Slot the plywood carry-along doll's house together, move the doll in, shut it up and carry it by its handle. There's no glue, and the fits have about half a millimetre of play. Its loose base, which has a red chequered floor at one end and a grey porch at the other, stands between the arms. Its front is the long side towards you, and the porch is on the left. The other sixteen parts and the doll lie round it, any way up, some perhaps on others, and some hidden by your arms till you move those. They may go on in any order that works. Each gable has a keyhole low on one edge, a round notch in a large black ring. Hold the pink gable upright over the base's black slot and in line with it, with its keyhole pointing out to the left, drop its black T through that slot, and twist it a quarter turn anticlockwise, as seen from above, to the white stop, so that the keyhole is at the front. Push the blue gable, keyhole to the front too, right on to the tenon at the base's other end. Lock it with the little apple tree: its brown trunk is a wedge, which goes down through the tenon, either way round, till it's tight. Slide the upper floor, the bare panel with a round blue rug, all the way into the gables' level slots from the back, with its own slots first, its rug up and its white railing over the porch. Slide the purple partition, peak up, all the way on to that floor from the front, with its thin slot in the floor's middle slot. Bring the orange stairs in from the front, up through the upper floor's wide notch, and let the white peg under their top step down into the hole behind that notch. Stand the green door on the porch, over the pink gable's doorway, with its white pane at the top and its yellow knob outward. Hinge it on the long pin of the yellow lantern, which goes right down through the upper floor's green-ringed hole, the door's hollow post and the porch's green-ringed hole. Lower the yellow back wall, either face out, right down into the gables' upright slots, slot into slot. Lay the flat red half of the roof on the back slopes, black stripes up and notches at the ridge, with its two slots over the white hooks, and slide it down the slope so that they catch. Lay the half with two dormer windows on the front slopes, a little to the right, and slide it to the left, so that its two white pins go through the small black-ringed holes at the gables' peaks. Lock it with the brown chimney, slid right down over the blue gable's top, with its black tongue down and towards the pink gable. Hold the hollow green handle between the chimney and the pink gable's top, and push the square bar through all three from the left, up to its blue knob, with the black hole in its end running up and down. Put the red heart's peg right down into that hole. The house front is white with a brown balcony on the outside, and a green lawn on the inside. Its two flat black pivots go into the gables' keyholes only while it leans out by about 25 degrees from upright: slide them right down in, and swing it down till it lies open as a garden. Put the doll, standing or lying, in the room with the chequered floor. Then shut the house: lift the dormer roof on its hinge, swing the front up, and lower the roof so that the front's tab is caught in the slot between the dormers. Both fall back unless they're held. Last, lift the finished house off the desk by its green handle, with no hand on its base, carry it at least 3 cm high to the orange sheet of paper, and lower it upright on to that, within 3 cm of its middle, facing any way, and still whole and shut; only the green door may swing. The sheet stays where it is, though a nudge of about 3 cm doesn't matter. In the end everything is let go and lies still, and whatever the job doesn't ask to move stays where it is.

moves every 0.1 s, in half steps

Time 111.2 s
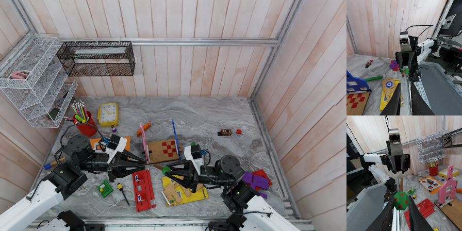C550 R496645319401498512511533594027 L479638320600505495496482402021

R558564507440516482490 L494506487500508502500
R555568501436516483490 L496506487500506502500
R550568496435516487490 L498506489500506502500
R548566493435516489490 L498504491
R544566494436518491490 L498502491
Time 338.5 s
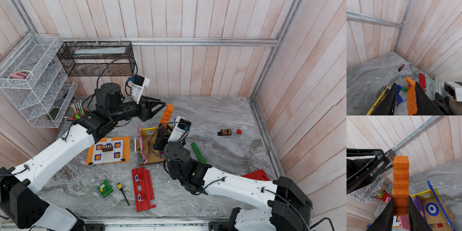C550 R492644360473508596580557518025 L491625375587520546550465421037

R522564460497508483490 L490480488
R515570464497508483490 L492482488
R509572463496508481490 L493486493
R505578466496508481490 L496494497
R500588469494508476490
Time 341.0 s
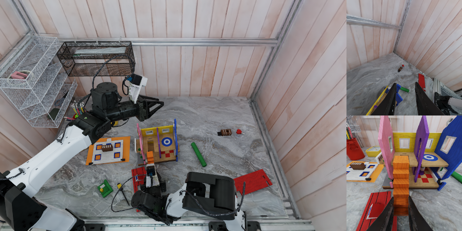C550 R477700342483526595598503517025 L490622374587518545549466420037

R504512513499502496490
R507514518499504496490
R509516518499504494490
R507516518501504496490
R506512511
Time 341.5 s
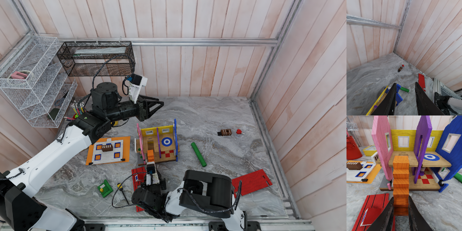C550 R477701345484527595599502516025 L490622374587518545549466420037

R505508507
R505506503
R505506503
R505506503
R508506502
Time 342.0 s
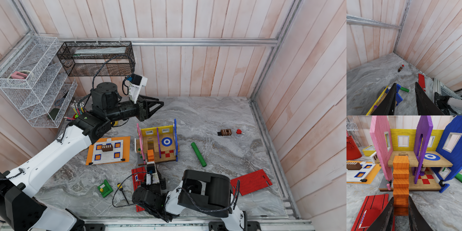C550 R477702345484527595599503516025 L490622374587518545549466420037

R506504501
R504504501
R504504501
R504502501
hold
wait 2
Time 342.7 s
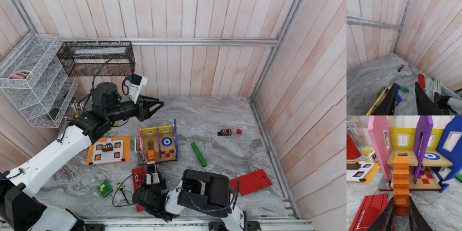C550 R478702345485527595599502515025 L490622374587518545549466420037

R503500505
R504500511500502498490
R504500511
R501500506
R496498501
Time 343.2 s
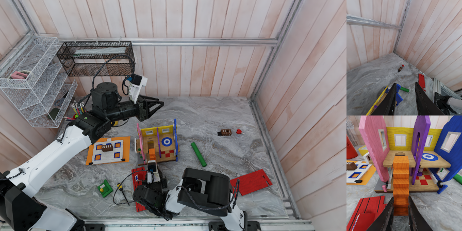C550 R479702347487527595599501514025 L490622374587518545549466420037

R494500499
R494500499
R494500499
R494498499
R494498499
R496498499
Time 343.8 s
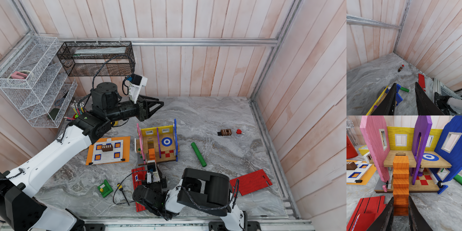C550 R479703347487527595599500514025 L490622374587518545549466420037

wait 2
R496498499
R494498499499498504490
R494498499
R496498499
R496500499
hold
R495500503
R495500507
R494500511
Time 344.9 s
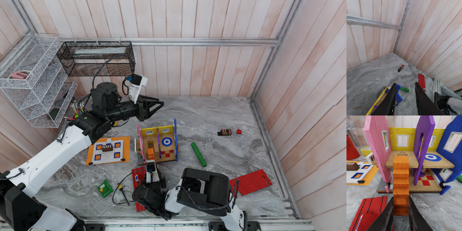C550 R477702347485527595599502515025 L490622374587518545549466420037

R496500511
R499500516
R499500516
R499500516
R499500516
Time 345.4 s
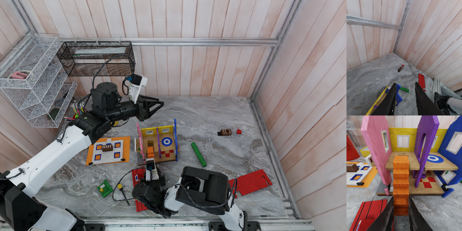C550 R477702349485527595599502515025 L490622374587518545549466420037

R502500513
R502500511
R502500509
R503502507
R503502507
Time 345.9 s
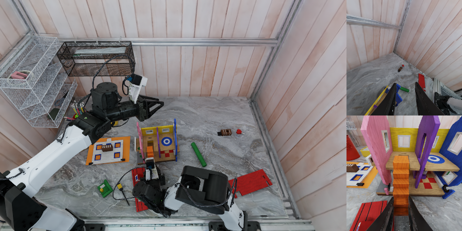C550 R476702350484527595599502516025 L490622374587518545549466420037

R503500507
R505502507
R505500505
R504500503
R504500501
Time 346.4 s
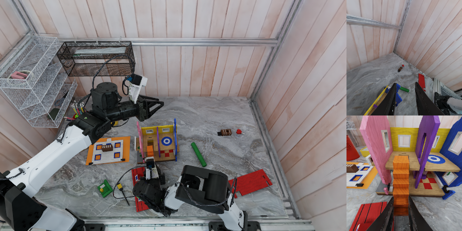C550 R476702351484527595599502516025 L490622374587518545549466420037

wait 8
R503500495
R502502488
R504500491
R504500491
R504500491
R504500491
R504500491
R502500490
R500500490
R498498489
R500498492
R502498492
R505498495
R507500495
R504500493
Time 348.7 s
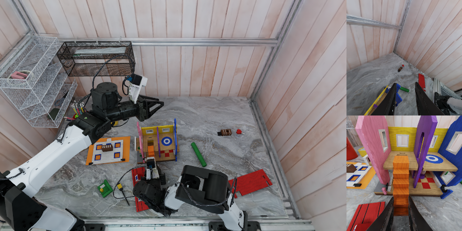C550 R477703351486527595599502514025 L490622374587518545549466420037

R500498492
R501498496
R502500502
R500498502
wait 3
R501500494500502500490
R504502489500506500490
R505502487500506498490
R501500486500508498490
R499498485502508498490
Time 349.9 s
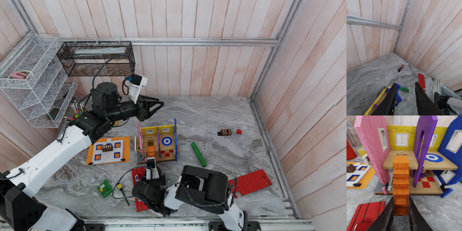C550 R477703350487528595599502513025 L490622374587518545549466420037

R495496485502506500490
R496496487
R494496491
R491496492
R489496492
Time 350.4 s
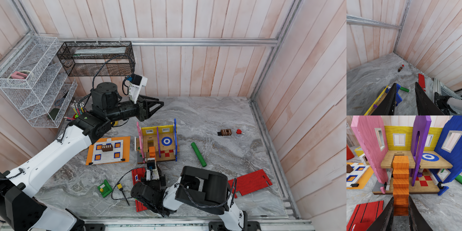C550 R478703350490527596599501510025 L490622374587518545549466420037

R487496491
R487496491
R489496492
R495500495
hold
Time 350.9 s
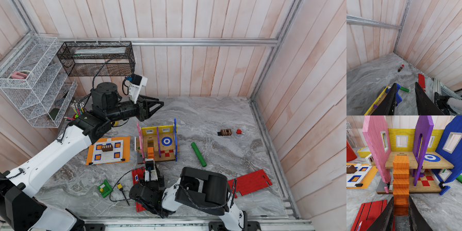C550 R477702349489527596599502511025 L490622374587518545549466420037

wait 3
R498502500
R498504500
R499504506
R500502512
R500498512
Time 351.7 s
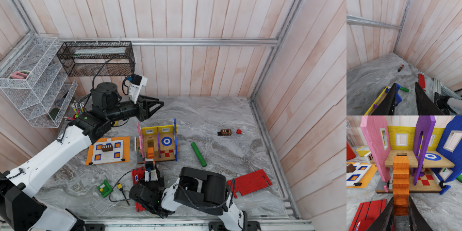C550 R477703349489527596599501511025 L490622374587518545549466420037

R497496514
R495496517
R496498522
R496498522
R495498515
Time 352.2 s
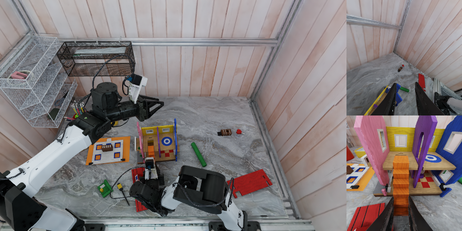C550 R477703351490526596600501510025 L490622374587518545549466420037

R494498509
R495500507
R495500507
R495500505
R495500503
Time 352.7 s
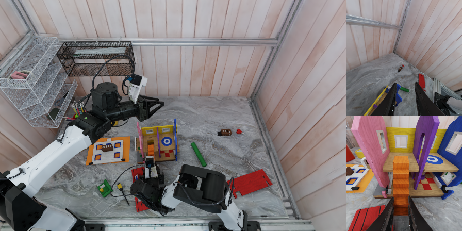C550 R477702352490526596599502510025 L490622374587518545549466420037

hold
hold
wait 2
R498500510
R494498521
R492498531
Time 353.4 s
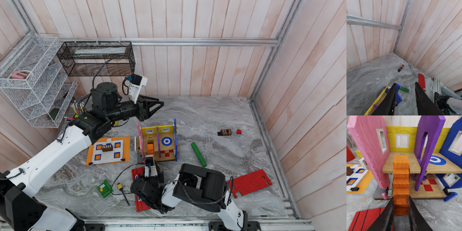C550 R476703354489527596599502511025 L490622374587518545549466420037

R491496533
R494496531
R495498527
R493498525
R493498525
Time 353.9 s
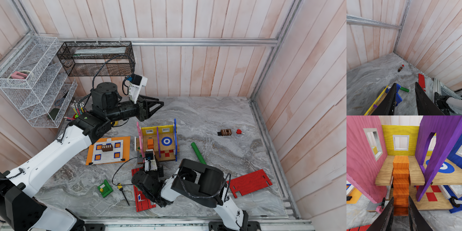C550 R476703360489527596599502510025 L490622374587518545549466420037

R493498523
R494498521
R493498517
R493498515
R495496515
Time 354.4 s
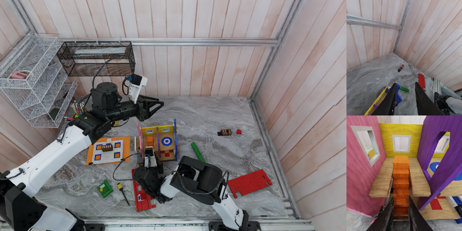C550 R475703364489527596599502511025 L490622374587518545549466420037

R495496513
R496498511
R496498511
R496500507
R499498506
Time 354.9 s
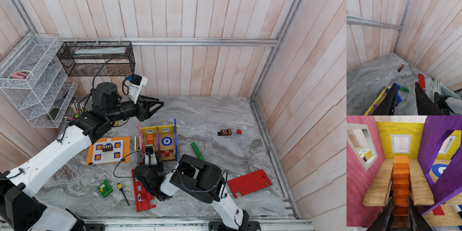C550 R475704366489528595599501511025 L490622374587518545549466420037

R498496502
R496496501
R498496502
R498496502
R498496502
R498496502
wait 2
R500498500
R500498498
R500500498
R500504498
R500506498
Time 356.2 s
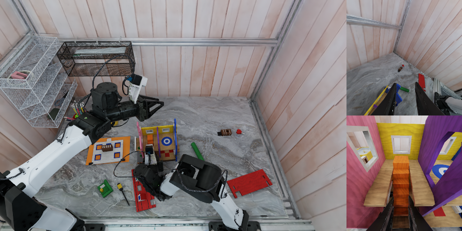C550 R475703366488527596599502511025 L490622374587518545549466420037

R500510498
R500512498
R502516498
R503514496
R503514496
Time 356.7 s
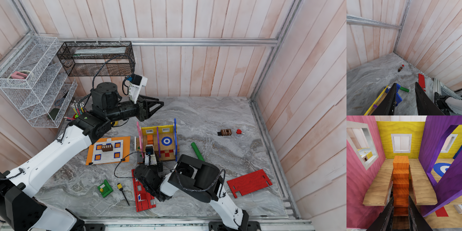C550 R474704366488526596599504511025 L490622374587518545549466420037

R503510496
R505510497
R505510497
R505510497
R505510497
R505510497
R505510497
R503510496
R503510496
R503510496
R502506498
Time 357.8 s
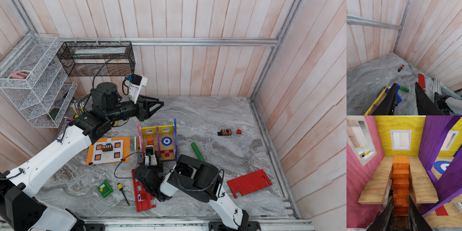C550 R475705366489527596599503511025 L490622374587518545549466420037

hold
hold
R502500498500500498514
R502502498500500498511
R502500500500500498507
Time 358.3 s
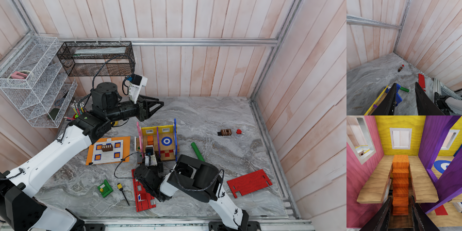C550 R475706366489527596599502511036 L490622374587518545549466420037

hold
hold
hold
hold
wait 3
R498496500
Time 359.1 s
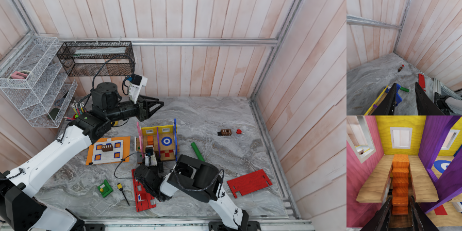C550 R475706366489527596599501511035 L490622374587518545549466420037

hold
hold
hold
hold
R505498485 L484512491489498504500
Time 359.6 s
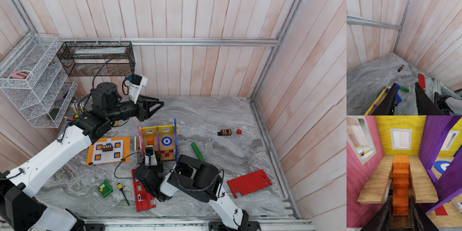C550 R475705366489527596599501511035 L490622374587518545549466420037

R509494467500504500500 L467522481478494506500
R511490457 L445540471466488509490
R504478450 L430548460459482512490
R503470464501504504500 L441534460466484509495
R505466476501504506500 L441540458465482511500
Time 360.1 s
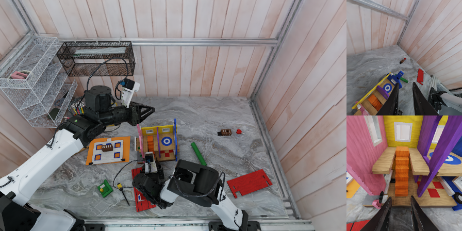C550 R476707359489528595599499512035 L481628370583530548556456430028

R505468483501504506500 L440554455461482513500
R505472485 L443556460463482511500
R500474488 L440558455463480511500
R499476494 L438558451463480513500
R500476498503502505500 L444552454465482511500
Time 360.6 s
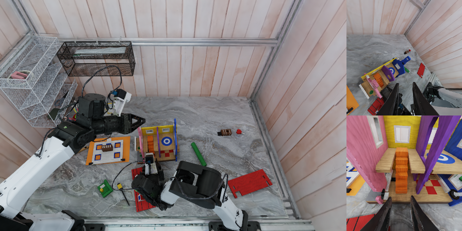C550 R476706357489529595599500511035 L473638364576544548565447445028

R500476498 L442554452465480511500
R500474498 L441562450463478513500
R498474498503502505500 L446558453467480512500
R498476500 L442560454465480513500
R498484498 L440562453462478515500
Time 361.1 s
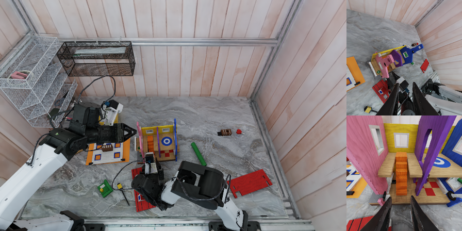C550 R476704357489527596599501511035 L463647357568557546573443463028

R500496500 L445556457467480514500
L444562452465480513500
L441564450462478515500
L448554455467480512500
L448558453465478513500
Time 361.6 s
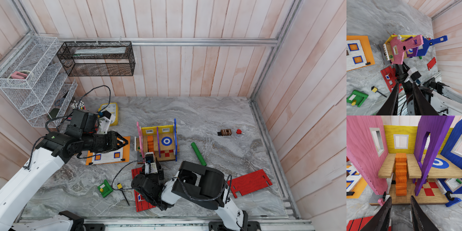C550 R476703357490527596599501511035 L454658351557571541581443484028

L443562450462478515500
L452550456469482514500
L448554453464480515500
L445558450462478517500
L436570444453472519500
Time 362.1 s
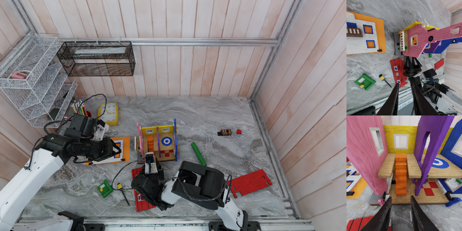C550 R476703357490527596599501510035 L444668346547582533586449506028

L434574442449470520500
L436572442447472520500
L436572441445472520500
L438568441445472520500
L441564439445472520500
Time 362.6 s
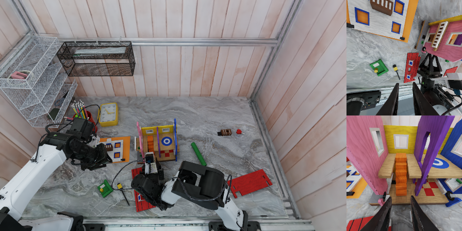C550 R476703357490527596599501510035 L433681340534593516586463534028

L443560438444474517500
L443558436442474517500
L446556434442474517500
L454550434446476516500
L465534440457482512500
